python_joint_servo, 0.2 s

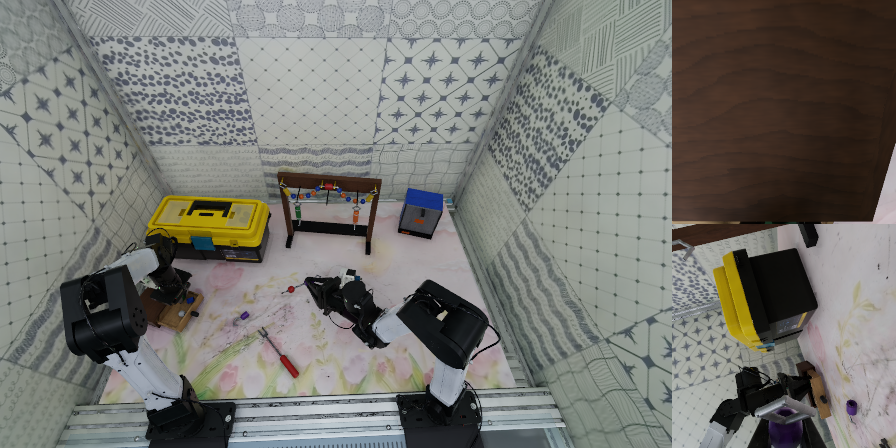R joints 43 104 30 62 -5 101, 312 17 119, 64 74 -20, -29 0 -96, 16. L joints 19 107 68 -47 -5 -52, 321 424 31, 3 8 -100, 94 -34 0, 17. Camera -97 -28 876, 64 -4 -77, -4 -100 2
right.servo_j([0.751, 1.808, 0.528, 1.081, -0.082, 1.756])
right.gripper.move(0.016)
left.servo_j([0.325, 1.860, 1.185, -0.824, -0.083, -0.908])
left.gripper.move(0.017)

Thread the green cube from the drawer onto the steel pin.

right.servo_j([0.743, 1.809, 0.526, 1.084, -0.090, 1.755])
right.gripper.move(0.001)
left.servo_j([0.324, 1.858, 1.192, -0.832, -0.083, -0.909])
left.gripper.move(0.008)
